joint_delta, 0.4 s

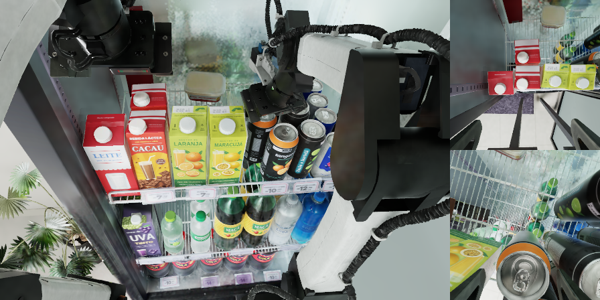R joints -2 96 70 -42 -7 -16, 385 -152 162, 38 11 -92, 27 -96 -1, 77. L joints -17 76 99 -83 -7 -14, 274 101 370, 50 -1 -87, -2 -100 1, 94. Camera -97 17 654, 61 -11 -79, -10 -99 6

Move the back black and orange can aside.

R499510461552505509499
